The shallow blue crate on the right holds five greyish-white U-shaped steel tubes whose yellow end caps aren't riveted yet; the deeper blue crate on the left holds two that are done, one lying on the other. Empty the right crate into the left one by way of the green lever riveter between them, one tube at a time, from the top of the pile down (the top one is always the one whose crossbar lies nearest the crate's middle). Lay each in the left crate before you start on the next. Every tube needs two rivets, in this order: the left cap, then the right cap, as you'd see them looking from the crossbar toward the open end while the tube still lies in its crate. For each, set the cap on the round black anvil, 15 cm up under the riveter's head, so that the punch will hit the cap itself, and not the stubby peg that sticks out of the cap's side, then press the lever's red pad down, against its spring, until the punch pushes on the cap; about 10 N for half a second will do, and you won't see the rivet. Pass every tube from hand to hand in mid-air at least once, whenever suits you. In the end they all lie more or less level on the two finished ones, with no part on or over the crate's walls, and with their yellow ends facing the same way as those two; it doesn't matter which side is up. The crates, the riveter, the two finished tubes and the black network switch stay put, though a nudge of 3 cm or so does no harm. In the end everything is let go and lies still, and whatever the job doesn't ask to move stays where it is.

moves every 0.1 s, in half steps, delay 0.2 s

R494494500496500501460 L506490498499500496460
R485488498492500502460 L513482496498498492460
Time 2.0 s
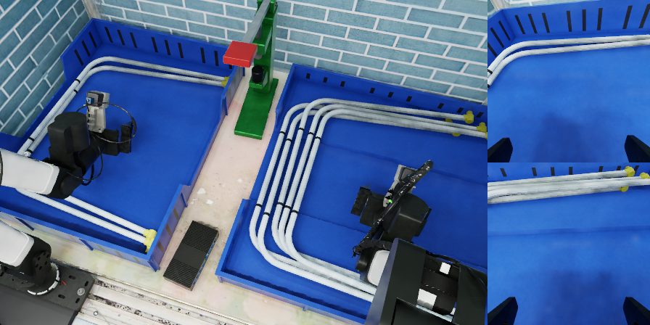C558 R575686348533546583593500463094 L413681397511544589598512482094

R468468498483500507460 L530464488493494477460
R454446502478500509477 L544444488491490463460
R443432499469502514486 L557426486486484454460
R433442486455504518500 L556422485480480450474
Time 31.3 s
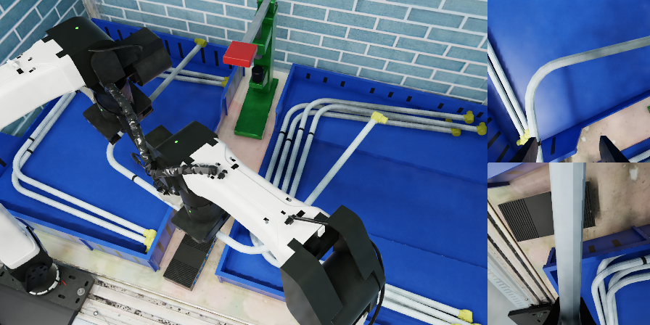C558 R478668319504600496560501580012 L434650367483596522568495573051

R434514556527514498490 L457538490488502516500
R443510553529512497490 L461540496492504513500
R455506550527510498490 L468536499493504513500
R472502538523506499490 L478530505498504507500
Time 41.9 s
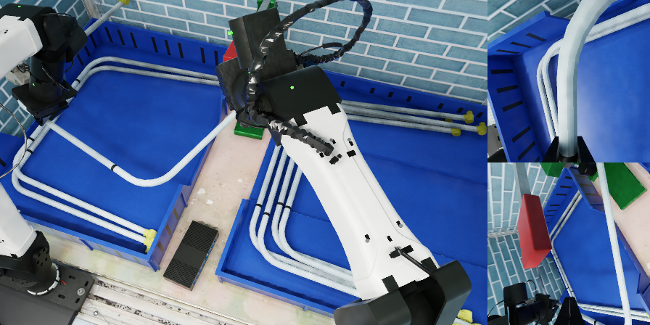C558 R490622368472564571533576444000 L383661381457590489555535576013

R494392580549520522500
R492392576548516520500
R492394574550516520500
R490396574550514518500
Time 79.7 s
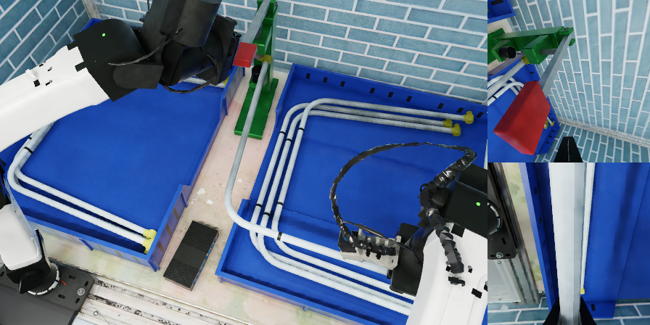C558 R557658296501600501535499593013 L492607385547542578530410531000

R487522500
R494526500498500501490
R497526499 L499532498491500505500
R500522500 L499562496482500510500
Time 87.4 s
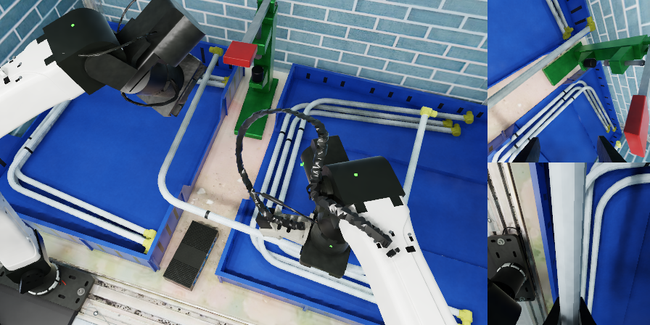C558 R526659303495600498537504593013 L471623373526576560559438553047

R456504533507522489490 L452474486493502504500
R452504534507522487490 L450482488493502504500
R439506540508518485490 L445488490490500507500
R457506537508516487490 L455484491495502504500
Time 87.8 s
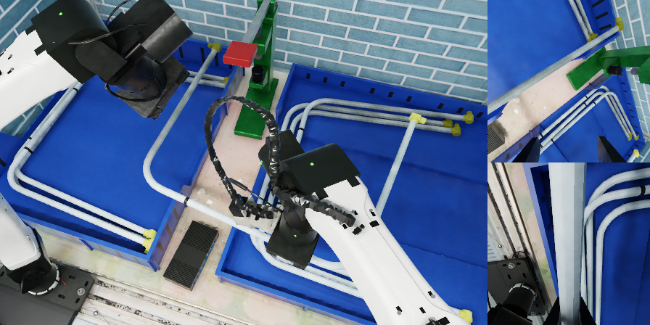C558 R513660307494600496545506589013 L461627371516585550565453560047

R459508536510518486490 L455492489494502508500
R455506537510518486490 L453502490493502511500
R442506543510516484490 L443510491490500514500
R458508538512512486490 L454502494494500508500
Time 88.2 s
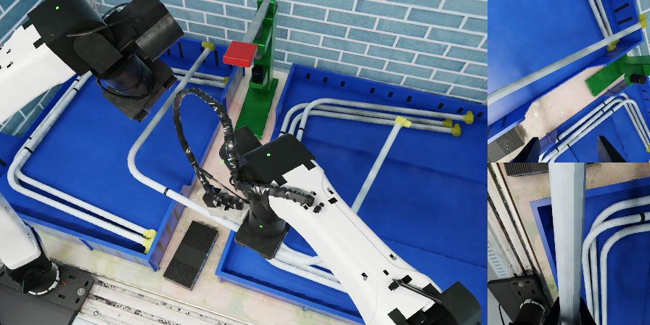C558 R502662311494600495550507586013 L453631370507590543567464565048

R460510540514514485490 L455504491494502508500
R458510538514516485490 L455508491493502511500
R444510547515516483490 L447514492492500513500
R461512542515514483490 L458504494497500509500
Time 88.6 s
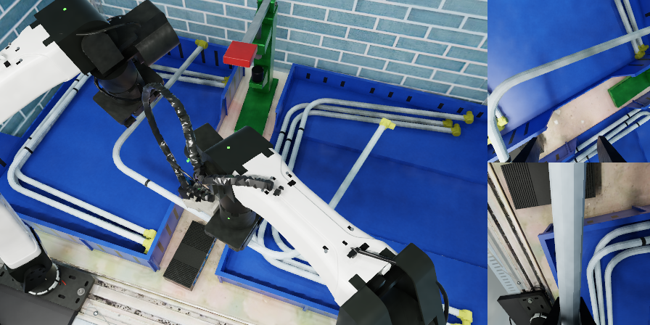C558 R492663314495600495553507584013 L446637370498594535568476569048

R463514541517514482490 L458510492495502510500
R463514543517516482490 L455516491493502513500
R452514549521516481490 L446526490492500515500
R450522554524514478490 L446532488490500516500
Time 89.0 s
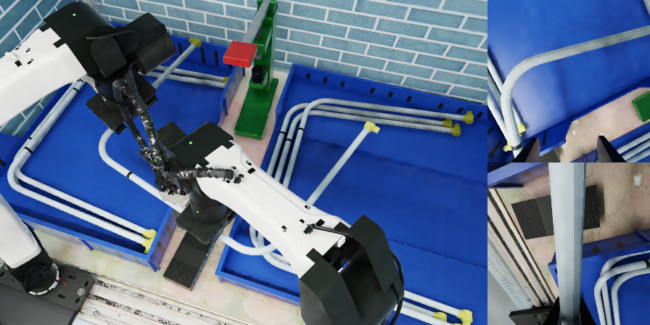C558 R480666318495600495558507582013 L439643369488596526568489572048

R454528554528514475490 L448536487492500515500
R470522551528514475490 L460524492497502509500
R481520552531514471490 L468530491497502505500
R493516550531512471490 L475530495500504500500
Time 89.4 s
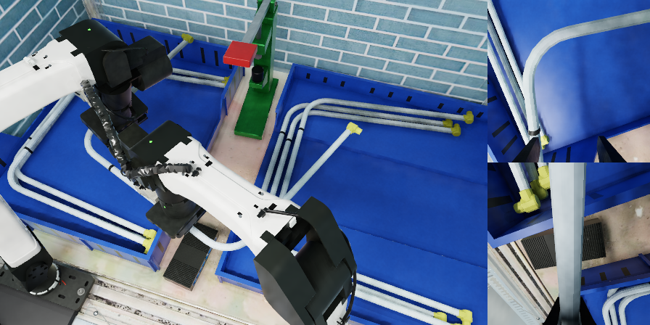C558 R466670322497600498562503578013 L428655365473596512567509574048

R504512547531510471490 L482522497501504497500
R520506538525506473490 L493520504505504496500
R531498532522506476490 L499516509508504493500
R532492530523504478490 L499516509509504495500
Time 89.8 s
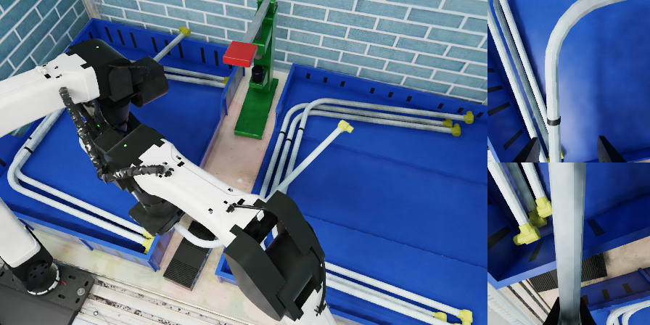C558 R459674326501600503566497575013 L423663362467594505565519573048

R534492527521502479490 L502506512508502493500
R534494527521502479490 L505500515510504493500
R533494525521502479490 L505500515510504493500
R531494524519500479490 L503502510509504495500
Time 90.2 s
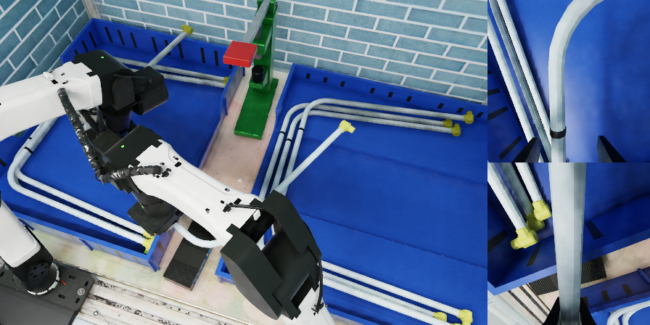C558 R459674326502600505567495574013 L421668362466594503565521573048

R528494523517500482490 L504500511509504495500
R523494520514500485490 L506498513509502495500
R516496518511500488490 L504498513509502495500
R511496513508500493490 L504500511509502495500
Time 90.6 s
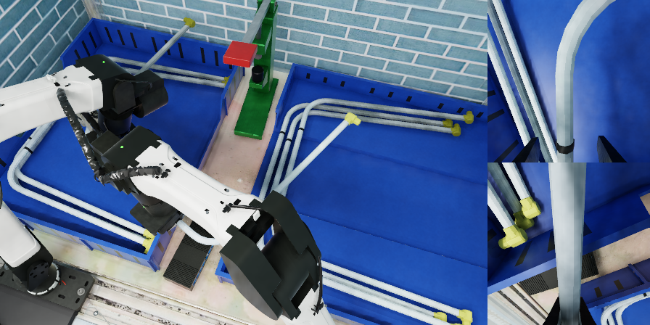C558 R461674328507599509567489574013 L421671362466594503565521573048

R507500510507500496490 L503498510507502496500
R504502505 L506492511509504495500
R503504501 L506488513509504495500
R503504497 L506488511509504495500
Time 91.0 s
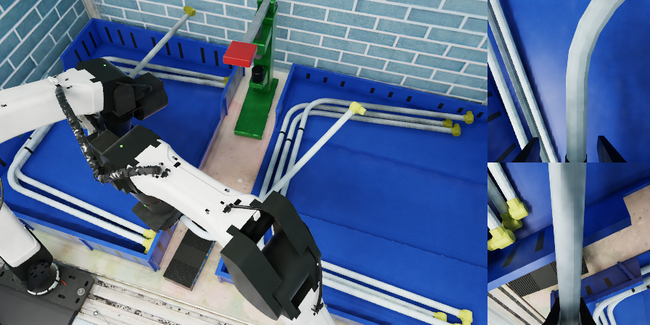C558 R463672330510599513566483573013 L421673362467594503565521573048

R501504496 L505486509508504498500
R501504496 L505486509508502498500
R501504496 L505486509508502498500
R501504497 L505486509508502498500
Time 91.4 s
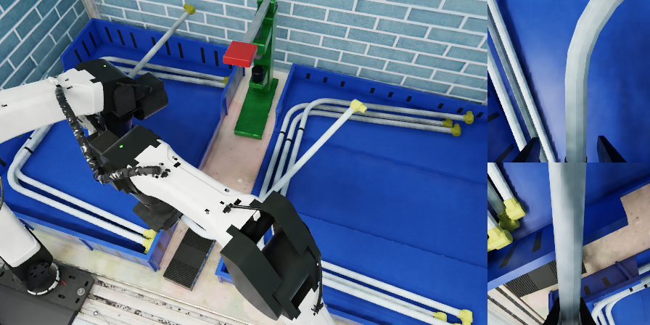C558 R463672330511598514566483573013 L421673362467594504565520573048

L504486507508502498500
L502488508506502498500
R496498501 L500492508
L500496506
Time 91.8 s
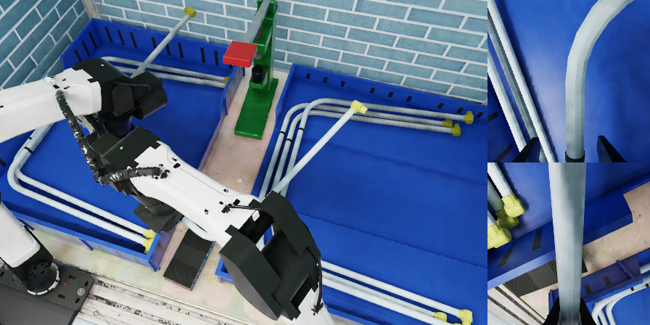C558 R463673330512598513566482573013 L421672363468595505566518573048

L501498504
hold
hold
L503502503500500500482
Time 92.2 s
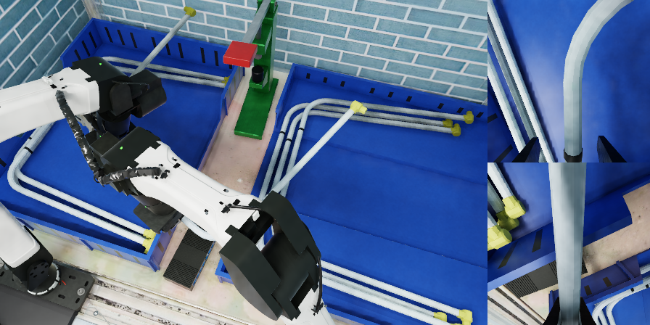C558 R463673330511598513566482573013 L421671363468595507566517573048

L504504507500500500482
L504506505500500500460
L501506504498500501469
L500508500498500501488
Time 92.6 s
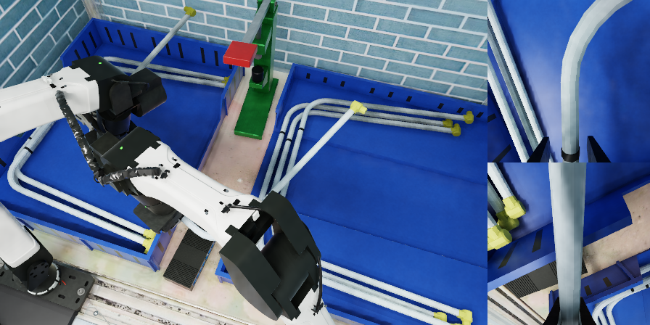C558 R463673330511598513566482573013 L421671364469595508566516573022

L500508500498500501488
L502508499498500501488
L500508500
L500508500
R500496500498500501534 L502508499
R502496499498500501534 L500508500
R507484496499502503525 L500508500
R514478491499504503500 L502504499
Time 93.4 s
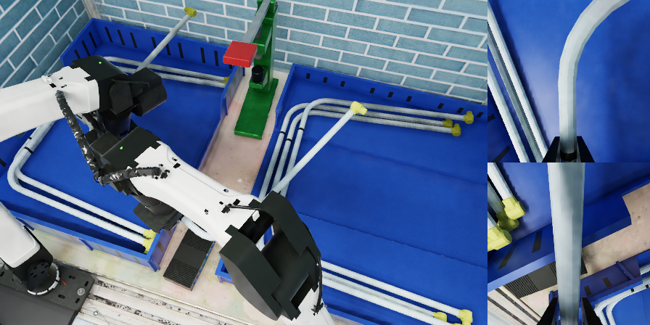C558 R463673330511598514566482573032 L422671364469595508567516572013

R521462487498512507500
R528448483500518513500
R536440480499526517500 L484494503495498504490
R539440477496530520500 L467484508490498509490
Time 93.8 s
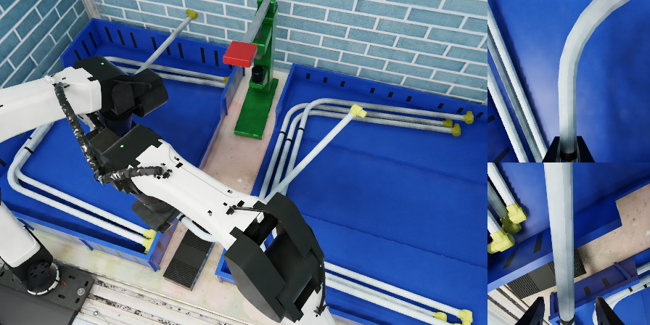C558 R462671331509598516567482572045 L422672365468595508567517572013

R540444481493536523500 L446474515485496513490
R540448481491540526500 L434462523484496516490
R538454482492540528500 L425454530485498513490
R535454485493540532500 L419452530485498513490
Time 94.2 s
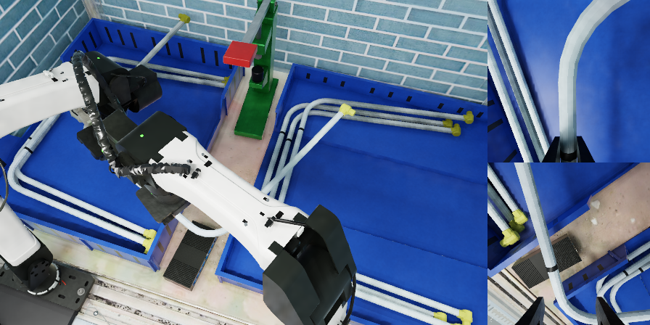C558 R467658330499598521580488559045 L416671366465594502564522573013

R521470487493530525500 L441462519487502511490
R516472497496528526460 L441466519488502510490
R514474504496530528460 L438466522488500508490
R511484503495524525477 L449470518489502506490
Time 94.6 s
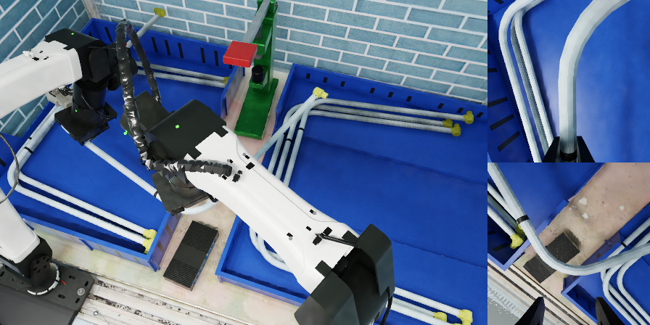C558 R473649330490597524590499543035 L405666372461592496559529576013

R514472512499528530500 L440468523493498504490
R514466517502530533500 L438468524493498504490
R517460526504534539500 L436468529495498504490
R518456532504538541500 L432470532497496503490
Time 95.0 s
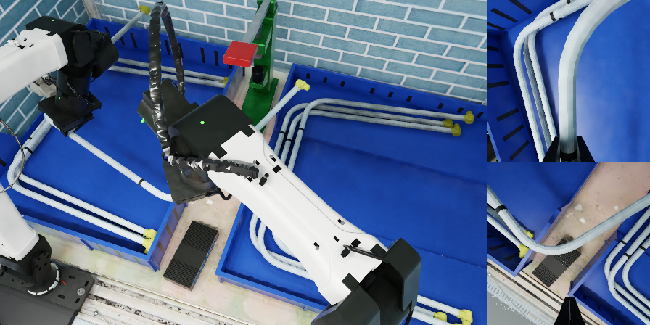C558 R476644331483594528595509530000 L396663376459591492557532576013

R514454538505538542500 L445474524
R509456541506538544500 L456476520496502501490
R506458546506536544500 L476480510
R507456548506536544500 L489484504496504499490
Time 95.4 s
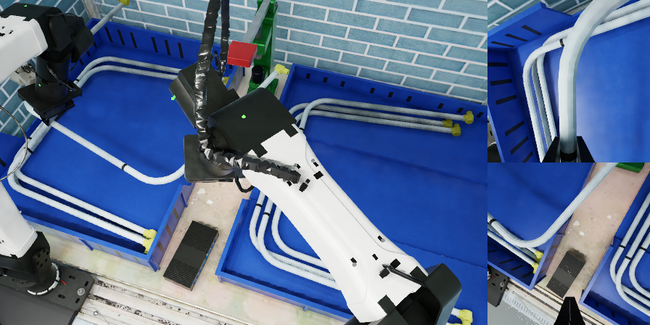C558 R481637336475590537597522513000 L387661381459591491553532579013

R504452553507536544500 L497488499
R505450557510536545500 L499488498
R505446561512536546500 L500490500
R505440563512536546500 L500488500
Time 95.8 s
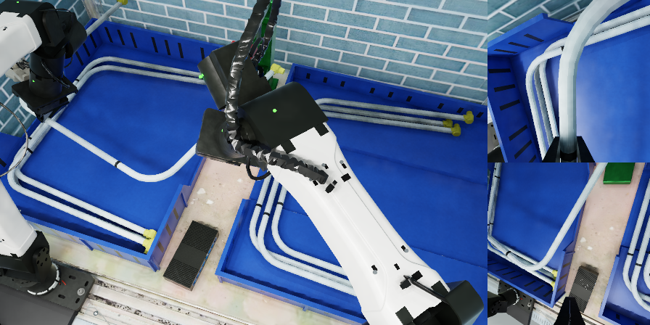C558 R485630344468582547591541491000 L384660382459590490554533577013

R504440566514536546500 L500490500
R503438570514536546500 L499494498
R504432574517536547500
R506428578519538546500
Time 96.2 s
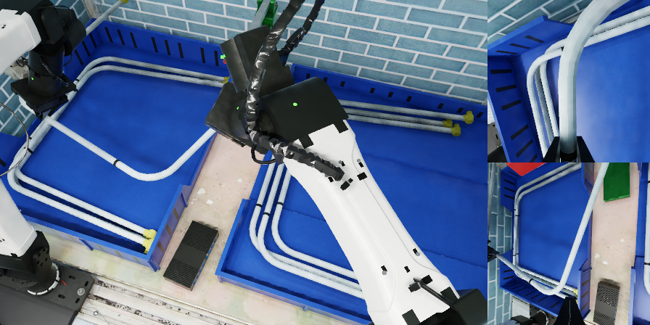C558 R488625351466575557580555476000 L384659382459590490554533577013

R505430582521538546500
R504436585520540544500
R505444589520540542500
R509448589518542538500
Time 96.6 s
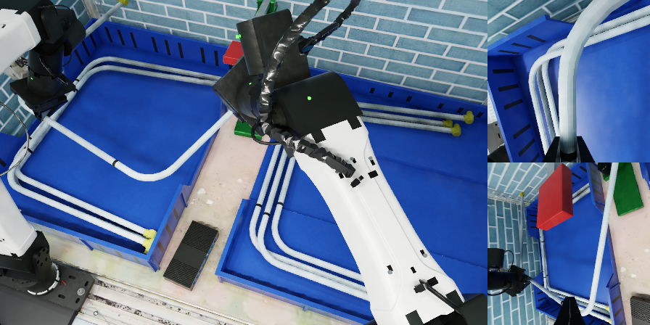C558 R490616360465563570559572465000 L384658382458590489554534577013

R508460571515530529500
R508460567515530527500
R507464563516528524500
R507466563515526522500
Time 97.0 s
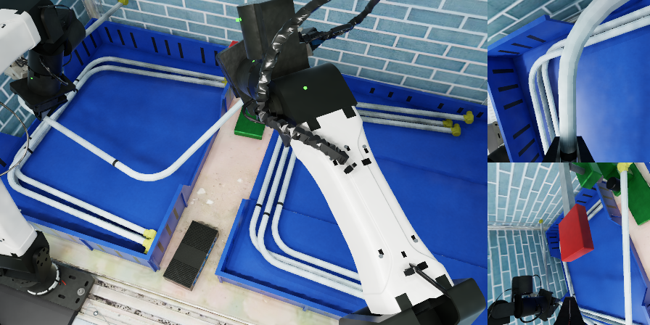C558 R491611369471554579540582459000 L384658382458590489554534577013

R506474559514524519500
R504476553514520517500
R502478547513518515500
R501480544512514513500
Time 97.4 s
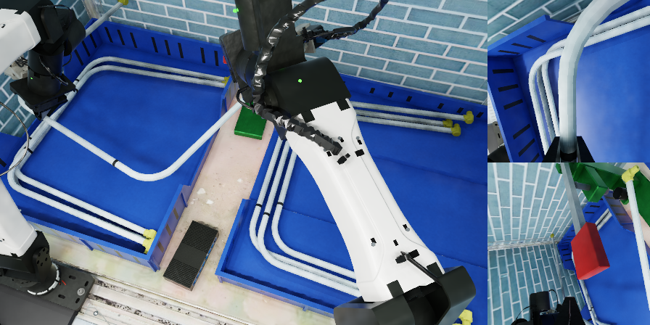C558 R493608375477549584527586457000 L384658382458590489554534577013

R499482538511510509500
R495484537511508509500
R491486537511508509500
R489488539511508509500
